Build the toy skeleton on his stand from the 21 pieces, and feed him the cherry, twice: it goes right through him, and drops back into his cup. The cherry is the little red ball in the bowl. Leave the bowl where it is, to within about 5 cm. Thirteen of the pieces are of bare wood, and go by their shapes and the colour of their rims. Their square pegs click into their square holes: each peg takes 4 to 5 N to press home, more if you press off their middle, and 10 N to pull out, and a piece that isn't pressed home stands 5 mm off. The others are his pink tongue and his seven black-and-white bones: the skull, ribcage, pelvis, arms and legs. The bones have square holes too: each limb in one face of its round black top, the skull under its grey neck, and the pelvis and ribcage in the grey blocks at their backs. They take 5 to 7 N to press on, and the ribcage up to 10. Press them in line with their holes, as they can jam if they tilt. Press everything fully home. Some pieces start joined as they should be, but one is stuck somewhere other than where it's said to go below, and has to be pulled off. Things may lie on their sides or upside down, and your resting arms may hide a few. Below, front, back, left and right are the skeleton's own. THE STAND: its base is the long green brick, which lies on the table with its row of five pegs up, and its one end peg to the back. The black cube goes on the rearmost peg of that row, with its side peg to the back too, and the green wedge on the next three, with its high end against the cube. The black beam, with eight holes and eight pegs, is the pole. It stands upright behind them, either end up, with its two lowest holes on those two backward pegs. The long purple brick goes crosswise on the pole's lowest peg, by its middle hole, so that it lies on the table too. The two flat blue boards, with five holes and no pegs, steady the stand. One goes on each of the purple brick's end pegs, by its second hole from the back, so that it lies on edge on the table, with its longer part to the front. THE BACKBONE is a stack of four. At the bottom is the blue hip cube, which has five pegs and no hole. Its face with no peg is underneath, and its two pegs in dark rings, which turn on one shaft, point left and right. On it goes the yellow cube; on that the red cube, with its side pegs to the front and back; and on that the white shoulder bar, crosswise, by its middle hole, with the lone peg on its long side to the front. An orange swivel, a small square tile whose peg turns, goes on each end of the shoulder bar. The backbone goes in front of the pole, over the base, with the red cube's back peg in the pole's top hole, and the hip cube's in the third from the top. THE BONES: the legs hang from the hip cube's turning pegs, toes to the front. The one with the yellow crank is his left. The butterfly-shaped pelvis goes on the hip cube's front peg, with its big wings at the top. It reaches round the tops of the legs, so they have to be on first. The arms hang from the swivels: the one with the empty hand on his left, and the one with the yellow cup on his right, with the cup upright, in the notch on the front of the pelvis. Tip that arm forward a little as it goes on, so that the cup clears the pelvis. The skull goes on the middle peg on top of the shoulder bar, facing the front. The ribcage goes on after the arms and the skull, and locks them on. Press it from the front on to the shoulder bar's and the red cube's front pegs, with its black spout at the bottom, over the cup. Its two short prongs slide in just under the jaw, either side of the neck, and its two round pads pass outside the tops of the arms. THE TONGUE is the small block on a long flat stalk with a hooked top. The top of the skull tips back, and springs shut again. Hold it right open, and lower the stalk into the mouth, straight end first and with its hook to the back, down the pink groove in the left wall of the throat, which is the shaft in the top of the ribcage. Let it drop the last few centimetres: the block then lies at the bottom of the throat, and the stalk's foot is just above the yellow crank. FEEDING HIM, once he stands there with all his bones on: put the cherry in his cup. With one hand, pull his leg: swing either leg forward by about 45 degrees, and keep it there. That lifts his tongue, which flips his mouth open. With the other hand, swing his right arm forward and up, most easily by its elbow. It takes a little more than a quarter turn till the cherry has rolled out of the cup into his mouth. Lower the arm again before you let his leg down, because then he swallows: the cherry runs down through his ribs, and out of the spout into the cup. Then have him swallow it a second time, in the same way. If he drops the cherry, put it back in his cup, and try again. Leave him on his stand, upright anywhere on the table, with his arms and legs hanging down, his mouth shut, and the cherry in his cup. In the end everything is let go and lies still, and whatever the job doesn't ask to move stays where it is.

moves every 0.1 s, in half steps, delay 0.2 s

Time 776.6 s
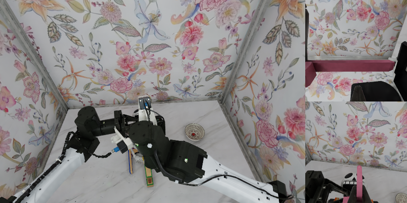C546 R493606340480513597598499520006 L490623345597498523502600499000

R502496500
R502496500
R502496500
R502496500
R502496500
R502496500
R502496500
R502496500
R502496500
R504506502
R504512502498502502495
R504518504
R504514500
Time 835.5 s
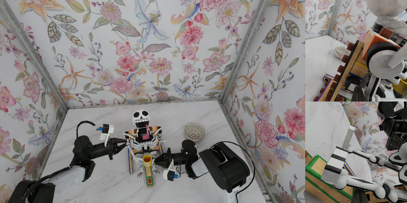C546 R496692334401507489489409541000 L473663343595503532530457415000

R500502498 L503498488
R500502498 L503498490
L503498490
L503498490
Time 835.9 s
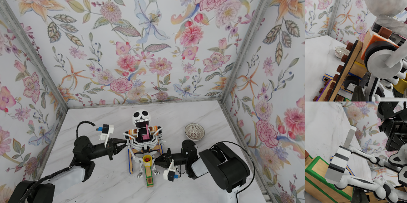C546 R496692334401507489489409541000 L473663343595503532530457415000

L503498490
L502498492
L502498494
hold
hold
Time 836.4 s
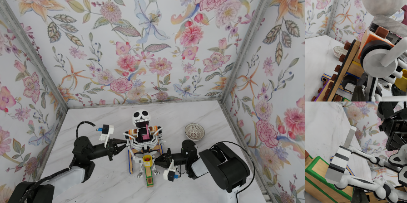C546 R496692334401507489489409541000 L474663342595503531529457415000

hold
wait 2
L500500494484500495500
L503498486471502490500
L503496480459502487500
